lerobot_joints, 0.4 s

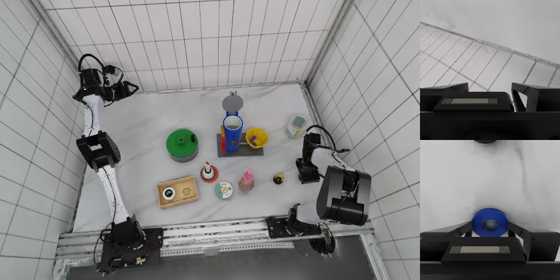R joints -17 82 38 -42 13 72, 197 -406 14, 0 -23 -97, 100 -1 0, 53. L joints 14 150 150 -50 46 0, 629 340 161, 61 -58 -53, 27 79 -55, 66. Camera -121 13 933, 50 -2 -86, -7 -100 -2
{"right_j1.pos": -17.5, "right_j2.pos": 81.8, "right_j3.pos": 38.3, "right_j4.pos": -42.2, "right_j5.pos": 13.2, "right_j6.pos": 72.4, "right_grip.pos": 56, "left_j1.pos": 14.4, "left_j2.pos": 150.2, "left_j3.pos": 150.0, "left_j4.pos": -49.6, "left_j5.pos": 45.5, "left_j6.pos": -0.4, "left_grip.pos": 69}

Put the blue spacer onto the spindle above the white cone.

{"right_j1.pos": -17.0, "right_j2.pos": 77.5, "right_j3.pos": 43.9, "right_j4.pos": -53.9, "right_j5.pos": 13.2, "right_j6.pos": 69.2, "right_grip.pos": 51, "left_j1.pos": 14.4, "left_j2.pos": 150.2, "left_j3.pos": 150.0, "left_j4.pos": -49.6, "left_j5.pos": 45.5, "left_j6.pos": -0.4, "left_grip.pos": 69}
